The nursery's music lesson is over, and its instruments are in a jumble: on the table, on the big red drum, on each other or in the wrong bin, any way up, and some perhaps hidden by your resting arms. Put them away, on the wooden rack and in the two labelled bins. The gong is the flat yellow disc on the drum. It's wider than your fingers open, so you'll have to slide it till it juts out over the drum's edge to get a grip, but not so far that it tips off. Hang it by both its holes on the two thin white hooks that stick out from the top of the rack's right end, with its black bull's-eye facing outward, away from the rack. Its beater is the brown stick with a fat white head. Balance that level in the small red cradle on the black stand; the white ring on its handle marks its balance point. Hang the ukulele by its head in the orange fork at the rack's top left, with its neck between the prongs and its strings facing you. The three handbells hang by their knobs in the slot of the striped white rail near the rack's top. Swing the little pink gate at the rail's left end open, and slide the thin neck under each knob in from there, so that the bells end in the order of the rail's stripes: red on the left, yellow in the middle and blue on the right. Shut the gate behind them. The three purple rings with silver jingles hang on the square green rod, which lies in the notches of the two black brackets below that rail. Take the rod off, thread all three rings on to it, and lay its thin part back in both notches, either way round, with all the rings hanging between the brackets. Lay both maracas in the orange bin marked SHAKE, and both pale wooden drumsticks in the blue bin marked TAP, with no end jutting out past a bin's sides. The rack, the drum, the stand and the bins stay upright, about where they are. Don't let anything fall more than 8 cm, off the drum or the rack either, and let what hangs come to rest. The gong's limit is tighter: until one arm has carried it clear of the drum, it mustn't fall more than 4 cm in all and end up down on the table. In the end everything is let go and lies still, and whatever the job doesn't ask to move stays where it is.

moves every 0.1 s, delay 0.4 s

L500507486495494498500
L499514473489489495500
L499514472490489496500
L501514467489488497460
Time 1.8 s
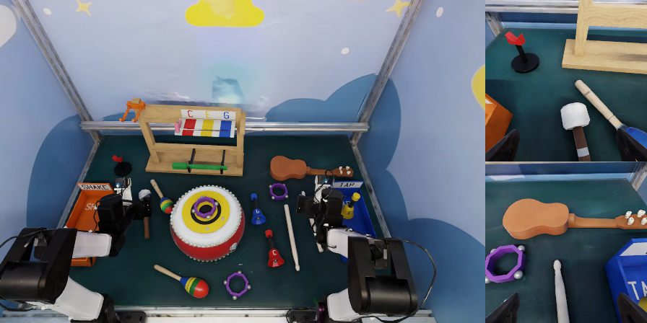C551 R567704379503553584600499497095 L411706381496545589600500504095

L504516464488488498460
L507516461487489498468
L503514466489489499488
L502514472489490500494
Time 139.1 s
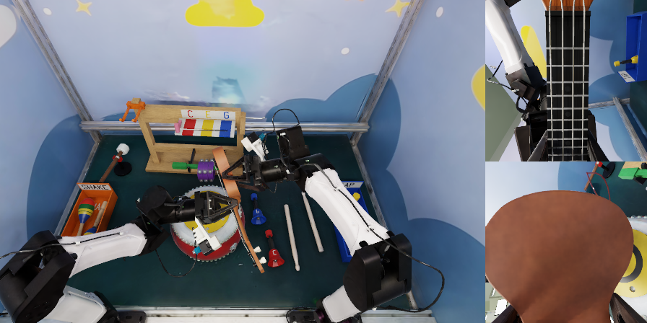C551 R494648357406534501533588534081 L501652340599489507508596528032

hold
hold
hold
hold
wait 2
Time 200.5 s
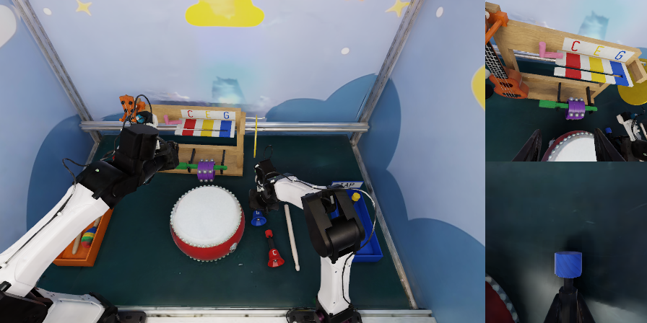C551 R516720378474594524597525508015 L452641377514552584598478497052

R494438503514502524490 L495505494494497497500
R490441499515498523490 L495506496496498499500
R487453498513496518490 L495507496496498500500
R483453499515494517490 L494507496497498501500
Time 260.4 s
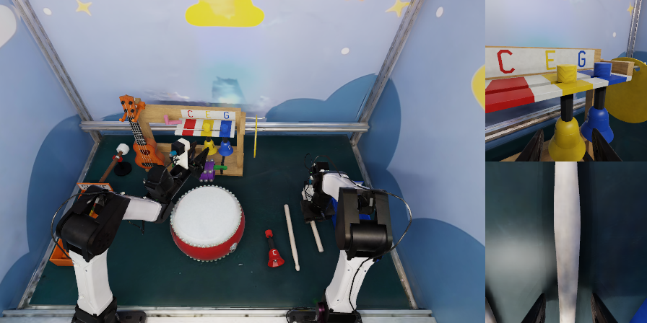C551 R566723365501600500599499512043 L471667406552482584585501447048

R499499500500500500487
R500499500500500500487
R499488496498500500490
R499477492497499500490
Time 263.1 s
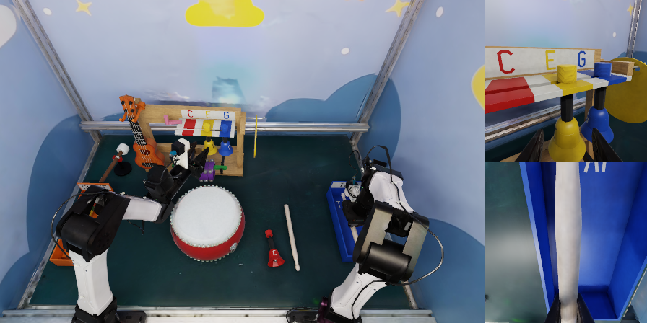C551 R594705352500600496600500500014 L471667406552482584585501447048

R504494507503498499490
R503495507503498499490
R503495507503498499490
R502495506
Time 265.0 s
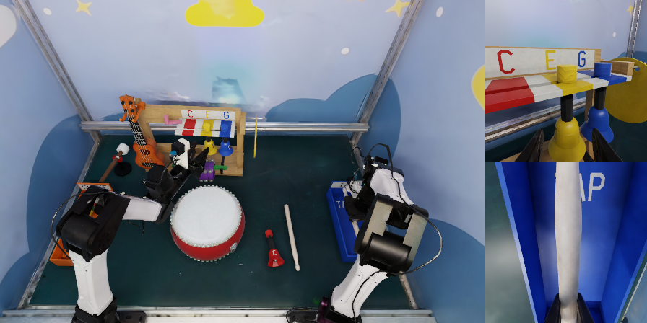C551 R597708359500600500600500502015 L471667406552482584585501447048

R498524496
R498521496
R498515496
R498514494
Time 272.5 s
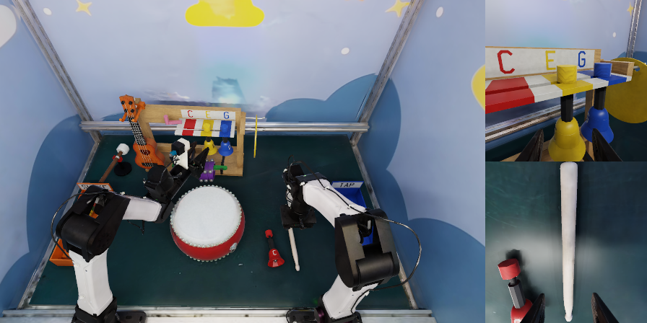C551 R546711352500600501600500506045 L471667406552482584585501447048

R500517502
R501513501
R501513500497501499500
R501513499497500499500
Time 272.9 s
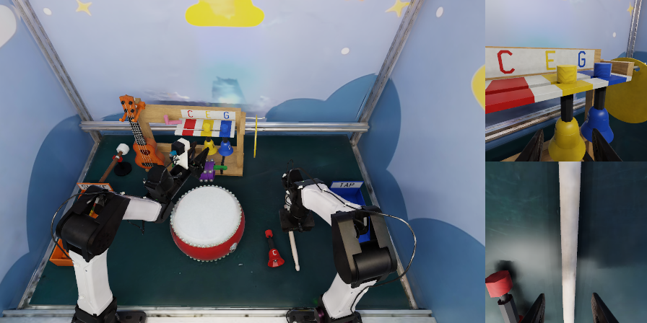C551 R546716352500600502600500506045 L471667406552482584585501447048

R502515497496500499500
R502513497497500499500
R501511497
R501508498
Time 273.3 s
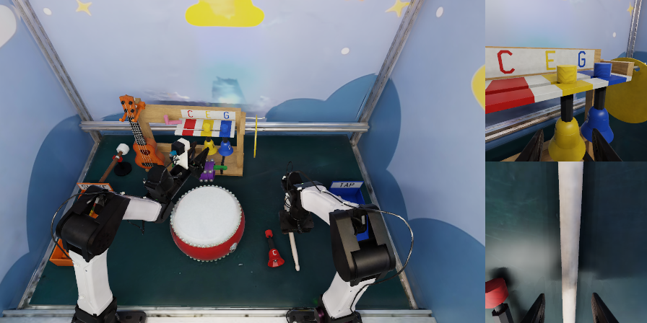C551 R546719353499600502600500506045 L471667406552482584585501447048

R501507499
R501507498
R501507498
R501506498
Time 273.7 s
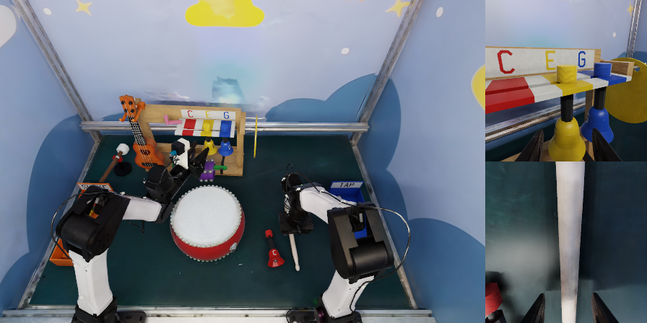C551 R546721352500600501600500506045 L471667406552482584585501447048

R501503499
hold
hold
hold
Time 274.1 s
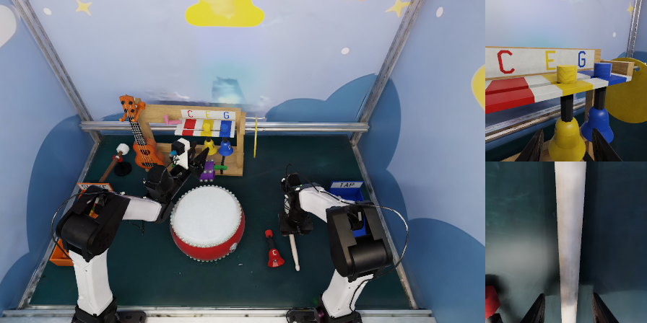C551 R546722352500600501600500506045 L471667406552482584585501447048

R501500500500500500460
R501500500500500500460
R501500500500500500475
R501500500500500500487
R500500500500500500487
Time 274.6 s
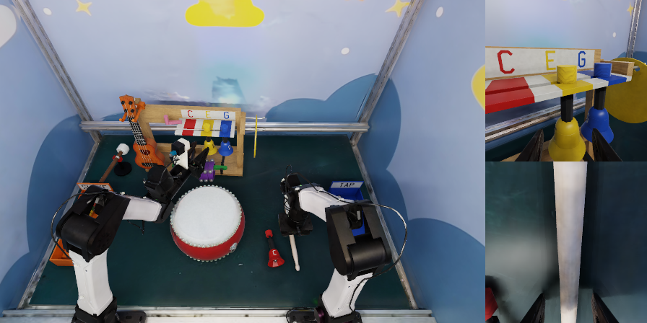C551 R546722352500600500600500506035 L471667406552482584585501447048

R500500500500500500487
R500489495498500500490
R501479491496499499490
R504468492496496500490
R507459495497494502490
R519459501499494502490
R531464503499496502490
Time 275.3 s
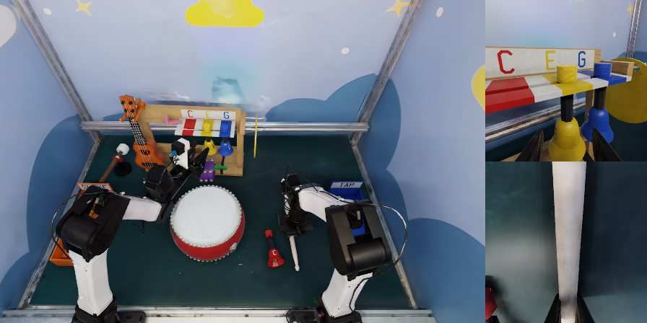C551 R546722351500600499600500506014 L471667406552482584585501447048

R536471502498497501490
R538475501499497501490
R538476502501497500490
R540476504502498500490
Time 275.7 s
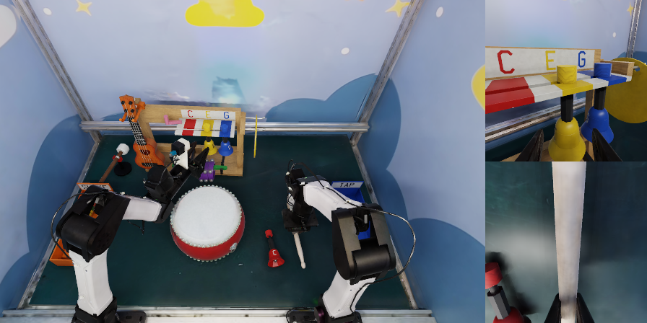C551 R549715351501600496600499509014 L471667406552482584585501447048

R527479504502498500490
R528479505503498499490
R532481504503498498490
R540480504503500498490
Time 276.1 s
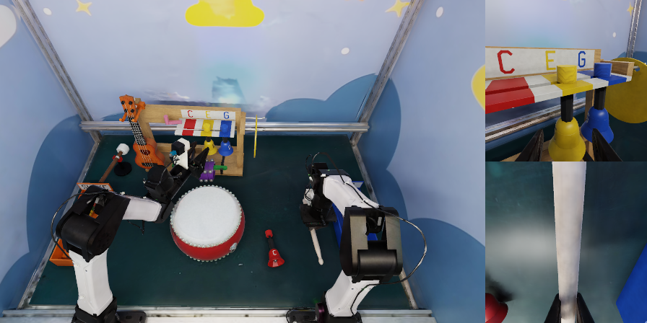C551 R563710352500600493600500506014 L471667406552482584585501447048

R532483504503500498490
R532485504503499498490
R533489503501499498490
R539490504501500498490
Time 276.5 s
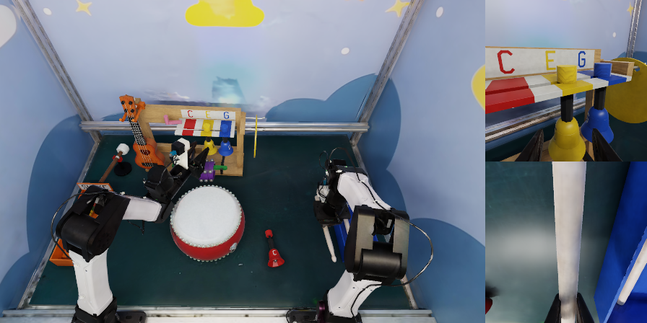C551 R572707353500600494600500505014 L471667406552482584585501447048

R532491504
R527494504
R523494504501497500490
R522495505501497500490
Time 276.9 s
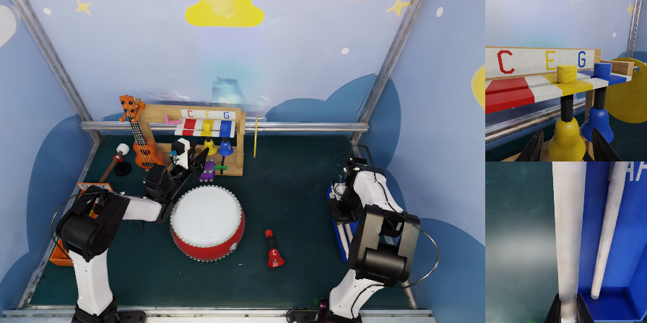C551 R583704354502600497600498501014 L471667406552482584585501447048

R521495504
R516494505502498500490
R513494505
R511495506
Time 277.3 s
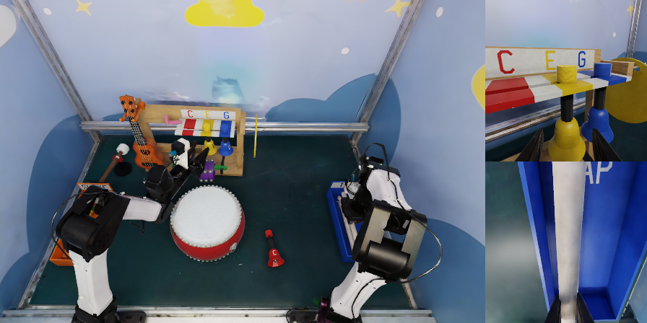C551 R594704354503600497600497499014 L471667406552482584585501447048

R510496508502498501490
R509497509502498502490
R509497510502498502490
R506497509503498502490
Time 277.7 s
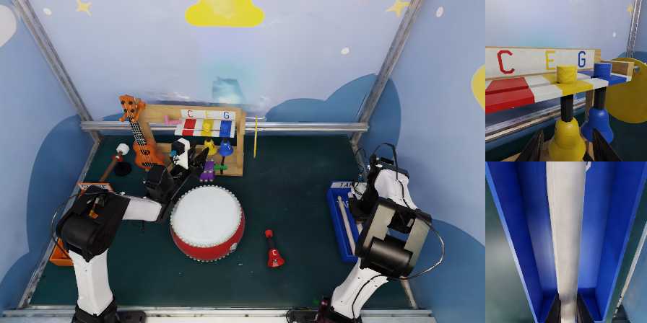C551 R600704354503600497600497499014 L471667406552482584585501447048

R503495508503498502490
R500494507503499502490
R500494507503499502490
R500494507503499502490
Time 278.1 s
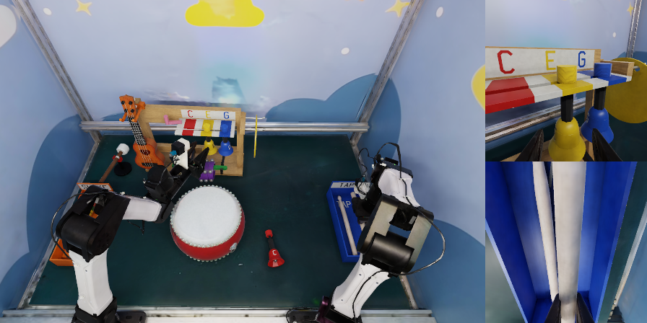C551 R603706355502600496600498500014 L471667406552482584585501447048

R500494506503499501490
R500495505
R499497502
R499498501
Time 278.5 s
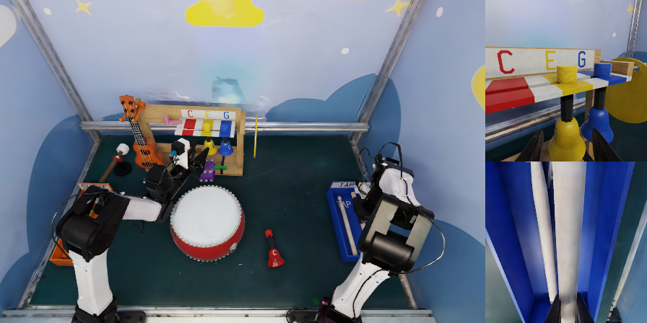C551 R603706356502600497600498501014 L471667406552482584585501447048

hold
hold
hold
R499502505
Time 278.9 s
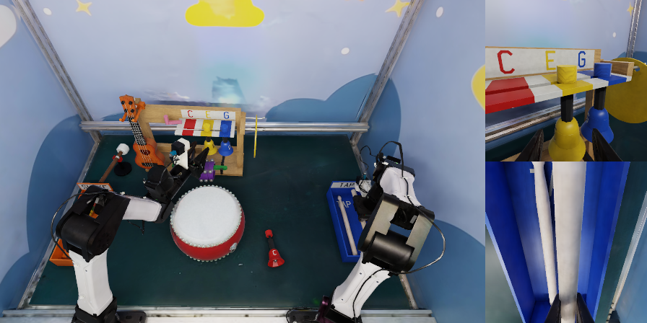C551 R603705357501600499600499501014 L471667406552482584585501447048

R498505511
R499508515
R499511517500500500490
R499514514
R500515512
R501519509503501499490
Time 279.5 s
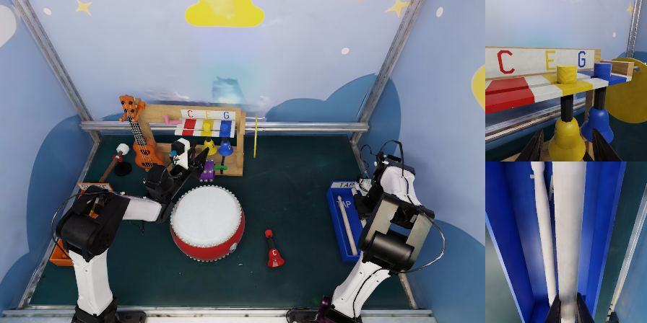C551 R604705359501600500600499501014 L471667406552482584585501447048

R501523507503501499490
R499526503
R499527500
R499525500
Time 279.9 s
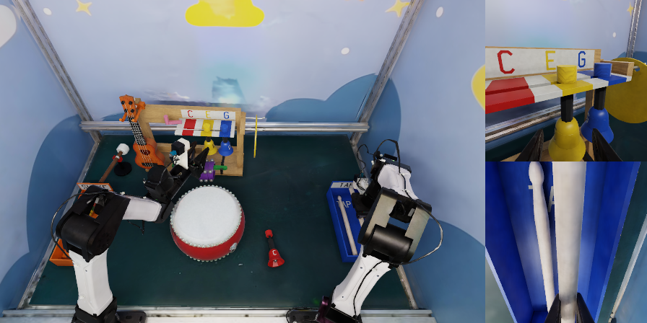C551 R604708362500600499600500502014 L471667406552482584585501447048

R500521500
R499516500
R498515498
R497516497498501501490
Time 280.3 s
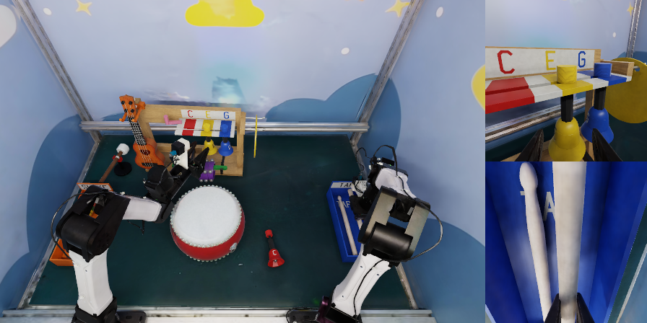C551 R604713363501600501600499502014 L471667406552482584585501447048

R497518495497501501490
R496518494497501501490
R497515495
R497512495
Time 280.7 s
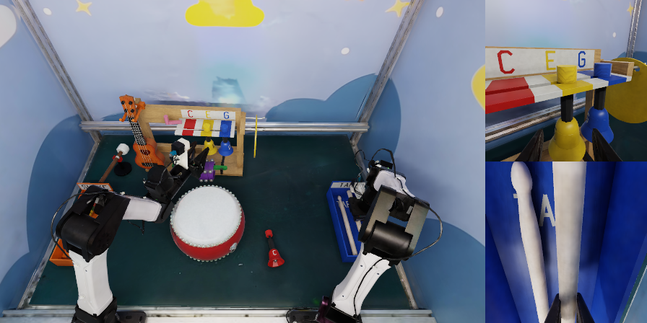C551 R604716363502600502600498502014 L471667406552482584585501447048

R498510497
R498509496
R498509496
R497509495498501501514
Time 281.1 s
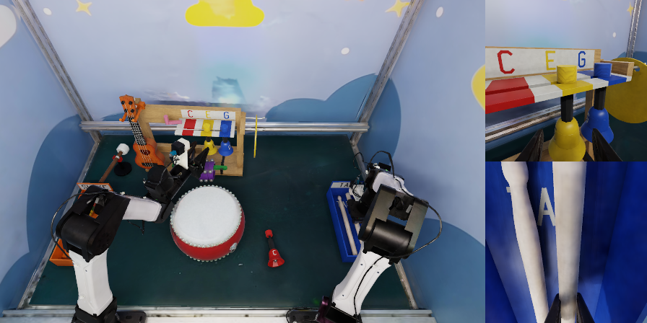C551 R604718362501600500600499502014 L471667406552482584585501447048

R498508496498501501514
R499505498499501500512
R499502500
R500501500
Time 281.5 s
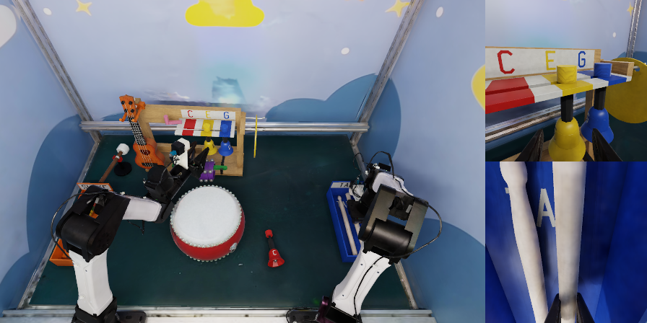C551 R604719362501600500600499502015 L471667406552482584585501447048

hold
hold
hold
hold
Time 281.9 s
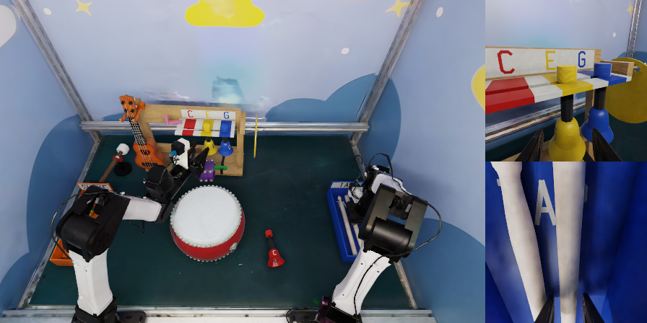C551 R603721362500600499600500502027 L471667406552482584585501447048

hold
R498492497498500501500 L507507494492502499500
R497484494497500501500 L513514489485504499500
R496473493497500501500 L521517479478506498500
R498463495 L527521472473508498500
R499452498500500500500 L532526468470508498500
R499443498 L532530469468508499500
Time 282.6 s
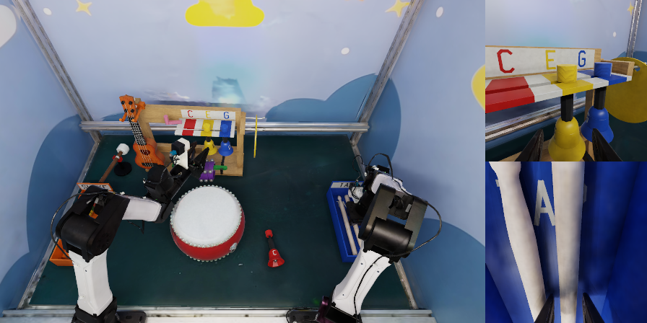C551 R603721361500600499600500501027 L471667405552484584585500447048

R499440498501500500540 L530535470466507500500
R497440495500500500540 L529536471466506501500
R497443494499500500540 L530532472466505502500
R496445493499500500529 L531525472468504501500
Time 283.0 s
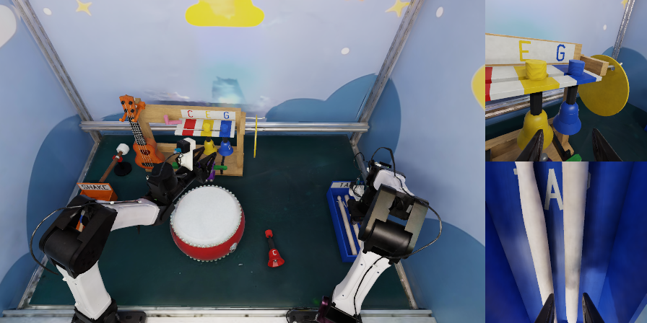C551 R603714360498600495600502501027 L479666397559497581580487441048

R498451496501500499520 L531521471469502502500
R499458498503500499506 L529522469469501503500
R498470497 L527523467469500505500
R498478496 L525524466468499506500
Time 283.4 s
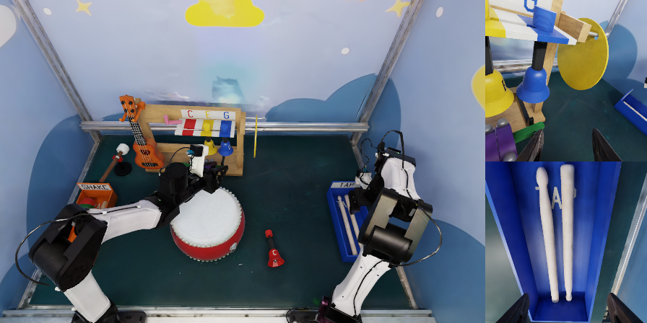C551 R604699362499600497600501501083 L489674388565521573575469441048

R498482496 L524525465469498507500
R499483497 L523527464469497509500
R499483499503500499500 L522533463468496511500
R500483499503500498500 L521540461468495514500
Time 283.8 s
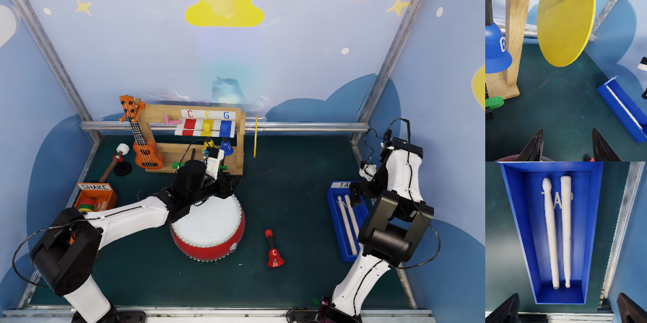C551 R604692363500600498600500501095 L499676381568538563573456447048

R500485500503500498500 L517545460468493516500
R500489499 L515545459469492518500
R500496499 L511546459470491519500
L508546460472490520500
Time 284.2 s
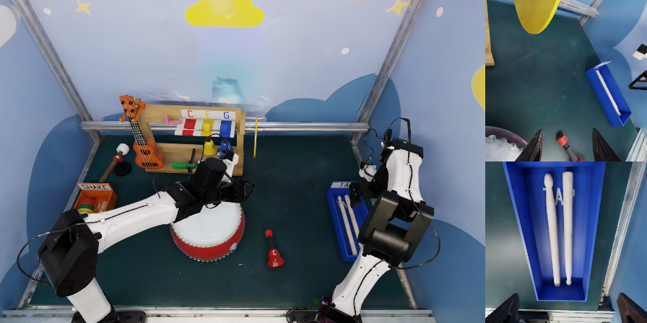C551 R604691362499600497600501501095 L510677369567556549574446461048

R500502500 L503549459473489521500
R500502501 L501550460474489522500
R500502501 L495541470481491519500
R500502501 L493539474483490518500
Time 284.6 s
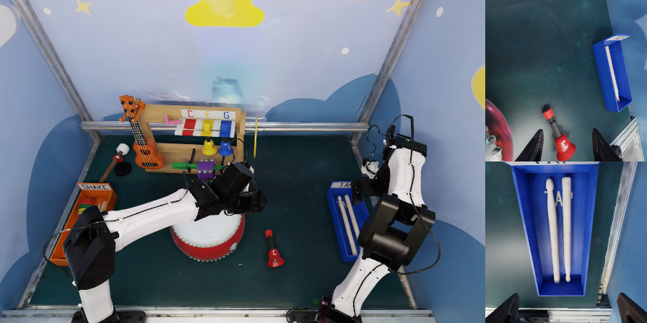C551 R604687362501600500600499501095 L519684358558574534581446478048

R500502501 L492536477485490517500
R501502500 L496533479487491516500
R501502500 L497533480488492515500
R501502500 L495532483489492514500
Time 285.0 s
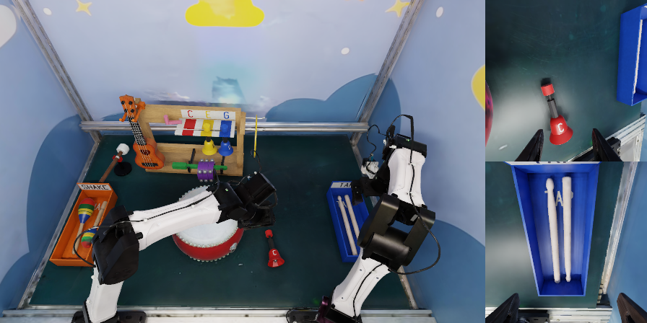C551 R603687362501600499600499501095 L523693348545587520589455494048

R501502500 L494529486491492513500
R501502500 L494526488492493511500
R500502500 L494523489494495510500
R500502501 L495521491495497509500
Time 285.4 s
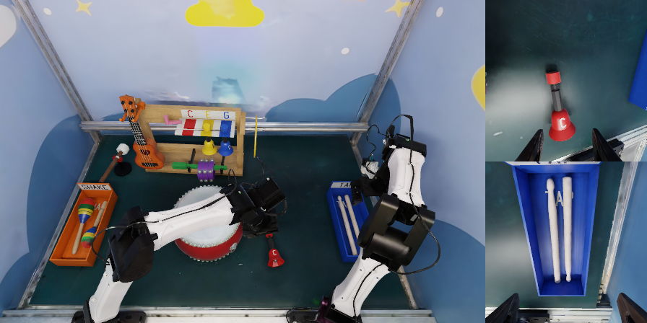C551 R603687362501600499600499501095 L525699344536592513593463505048

R500502501 L497520493496497508500
R500502500 L499520493496498508500
R500502501 L499520493496498508500
R500502500 L497519492497499508500
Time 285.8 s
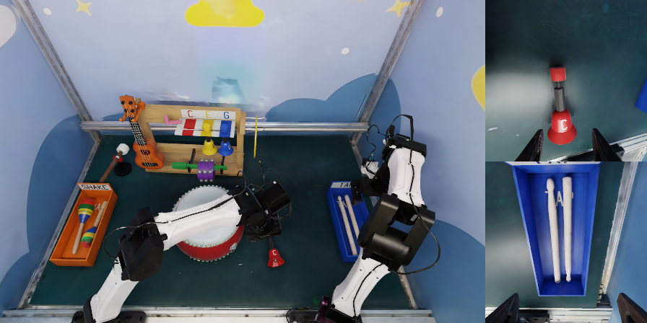C551 R603687362501600499600499501095 L525702342531594510594467512048

L494518492497499507500
L492517492497499507500
L492517493497500507500
L492517493497500507500
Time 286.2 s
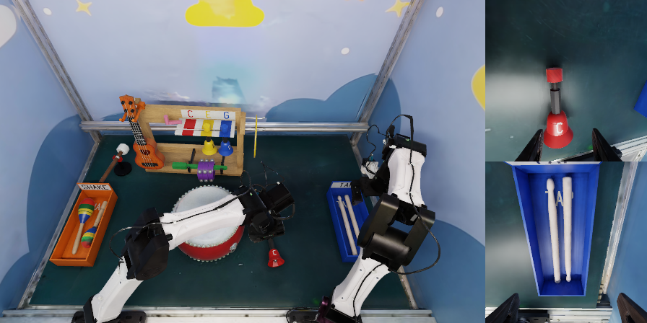C551 R603687362501600499600499501095 L528703342531595510594468514048

L492517493497500507500
L492516493498500507500
L494511495498500505500
L496506497499500503500
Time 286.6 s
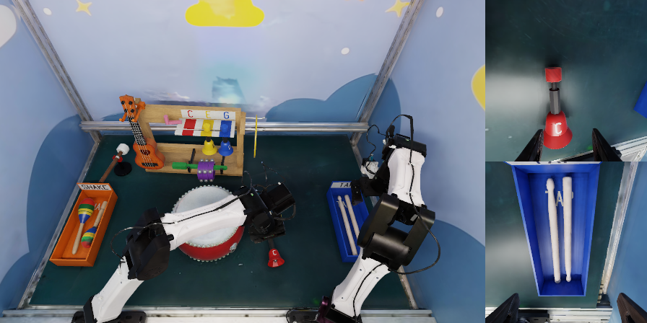C551 R603687362501600499600499501095 L528704342531595510594468515048

L497502500
L499500501
hold
hold
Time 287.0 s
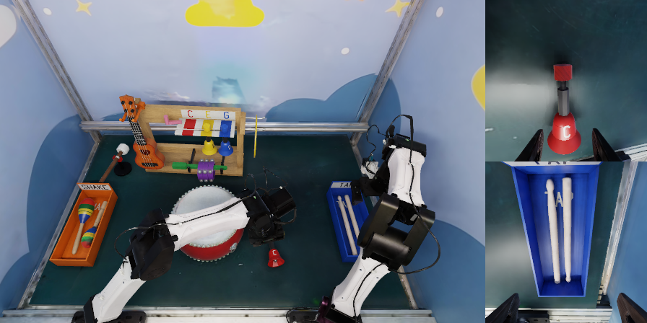C551 R603687362501600500600499501095 L526707340526596507595473515048

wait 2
L504508503
L507515504501499499500
L509522505
L509522505
L507519503
L506517502
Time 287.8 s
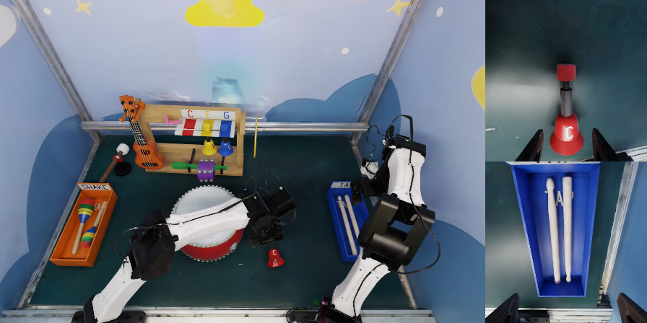C551 R603687362500600499600500501095 L526708340525597507595474515048

L506514502
L506513501
L504510500
L503510499
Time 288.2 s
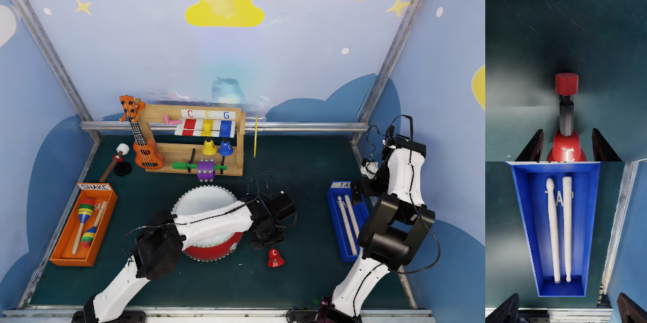C551 R603687362500600499600500501095 L527714341524597508595475516048

L502511499499501500500
L502513499
L502512498
L503507498
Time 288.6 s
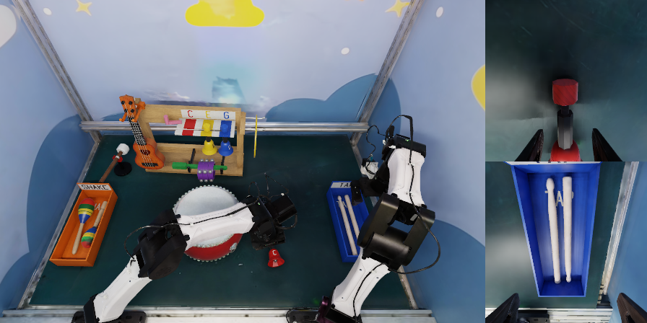C551 R603687362500600499600500501095 L528717342525596508595474516048

L503504499
L502503499
L502503498
L502503498
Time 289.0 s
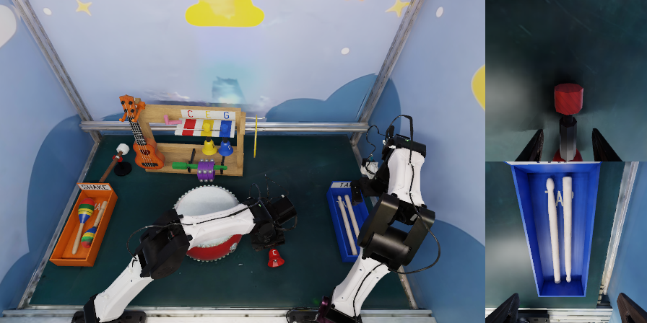C551 R603687362500600499600500501095 L528720342524597508595475516048

L502503498
L501503498
L501502498
L500501498
hold
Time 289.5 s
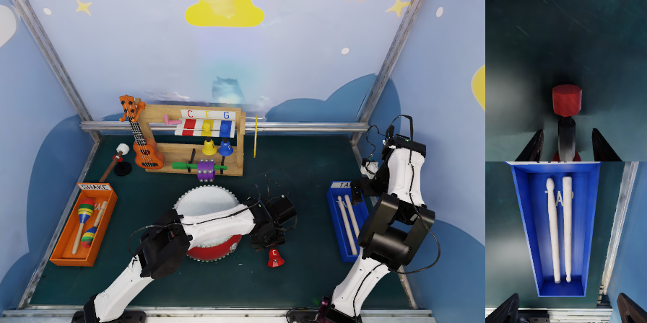C551 R603687362500600499600500501095 L529720342525597508595474516048

hold
hold
hold
hold
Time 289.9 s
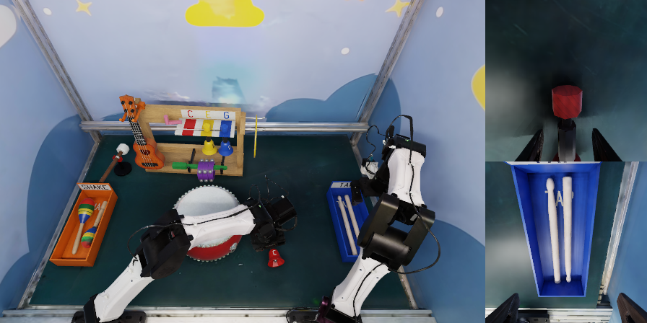C551 R603687362500600499600500501095 L529721342525597507595474516048

L500499500500500501460
L500500500500500501460
L500500500500500501471
L500499500501500501486
L500499500501500501486
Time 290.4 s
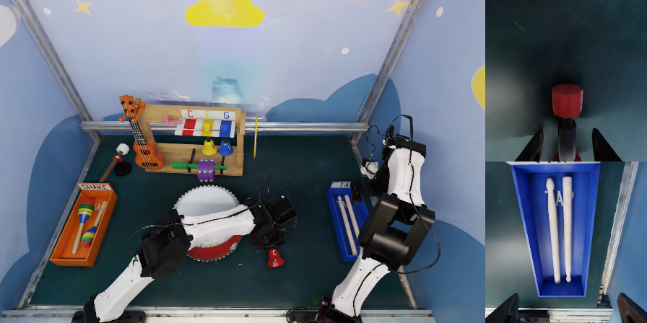C551 R603687362500600499600500501095 L529721342525597507595474516039

L501499500501500500486
L499489501500500501490
L497479501
L499465508503500497490
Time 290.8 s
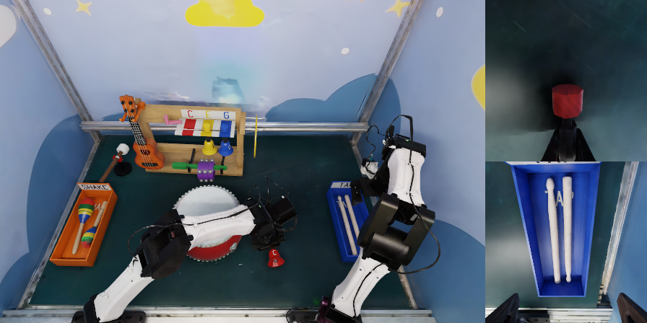C551 R603687362500600499600500501095 L529721342525597507595474516015

L501455515507500492490
L496442525513498486490
L492425532518497479490
L493432530516497481490
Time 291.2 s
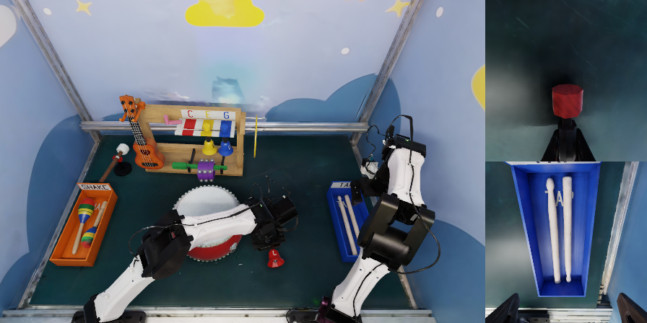C551 R603687362500600499600500501095 L529720341523597506596476516015

L490429540518495477490
L485433544519494476490
L471435545519493475490
L481442538517494479490
